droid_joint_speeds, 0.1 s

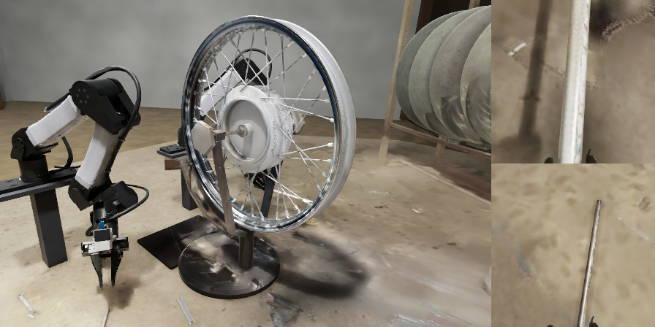R joints 23 149 29 68 38 35, 321 -226 95, 69 -37 -62, -44 -89 5, 17. L joints 52 137 25 52 19 28, 227 456 96, 55 19 -81, 33 -94 -1, 16. Camera 947 -460 593, -64 70 -33, 73 68 3

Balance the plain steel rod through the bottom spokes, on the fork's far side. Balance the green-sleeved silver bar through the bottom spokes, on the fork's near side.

[0.20, 0.07, 0.22, -0.80, 0.17, 0.71, 0.58, 0.00, 0.00, 0.01, -0.01, 0.00, 0.00, 1.00]
